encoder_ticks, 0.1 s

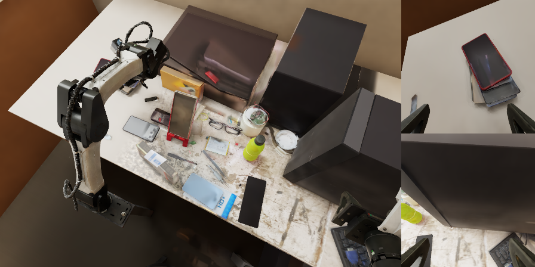R joints -18 51 64 -48 -14 -11, 273 -355 305, 83 -1 -56, 0 -100 1, 94. L joints 2 124 106 -64 -54 -64, 437 459 155, 5 82 -57, 94 -23 -24, 93. Camera 84 -32 794, 36 17 -92, 42 -91 0
1843,2630,2772,1501,1885,1922,94,2068,3458,3249,1320,1429,1325,93

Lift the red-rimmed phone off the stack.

1843,2630,2772,1501,1885,1922,94,2118,3559,3356,1287,1414,1162,94
